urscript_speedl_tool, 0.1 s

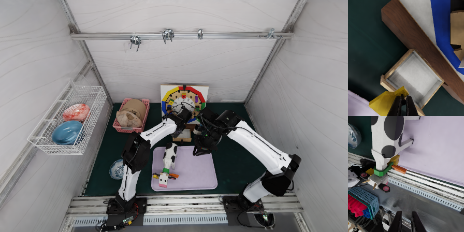R 105 621 291, -44 88 -18, 89 46 6, 14. L 14 771 518, -4 90 44, 70 -28 65, 5. Camera 881, 0 77 64, 100 0 0

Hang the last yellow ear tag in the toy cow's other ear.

speedl(in_tool([0.101, -0.001, -0.108, 0.86, -0.22, 1.03]), a=5) # right
rq_move(214) # right
speedl(in_tool([-0.008, 0.029, -0.101, -0.31, 0.48, 1.19]), a=5) # left
rq_move(255) # left
